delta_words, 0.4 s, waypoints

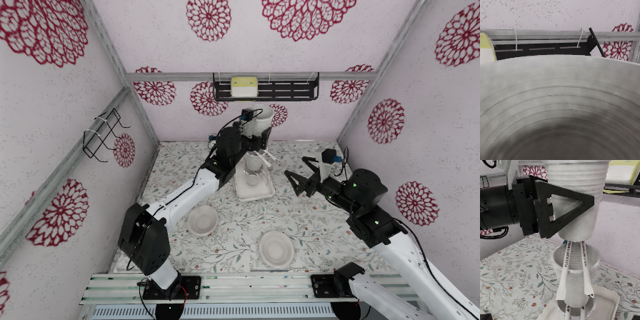R 182 451 345, -65 9 75, 76 6 65, 91. L 66 420 509, 55 -4 84, 84 -5 -55, 85. Camera 800, 0 77 64, 100 0 0

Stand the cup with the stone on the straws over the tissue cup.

R right 12 up 18 away 4 tipaway 3 cw 2 tipright 2 open 1 L right 1 down 29 away 2 tipaway 1 cw 1 tipleft 3 close 5
